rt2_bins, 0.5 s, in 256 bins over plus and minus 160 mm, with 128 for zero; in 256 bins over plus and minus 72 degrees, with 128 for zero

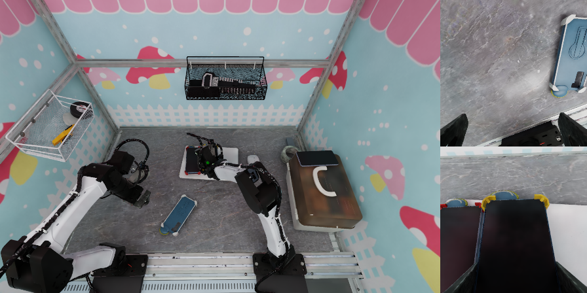R 472 -31 63, 75 5 -66, 4 -100 -3, 79. L 219 256 157, 14 -7 -99, -42 -91 1, 100. Camera -115 -71 896, 63 -1 -78, -1 -100 1

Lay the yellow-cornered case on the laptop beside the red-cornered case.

0 128 128 127 127 128 128 79 128 128 128 128 128 128 1
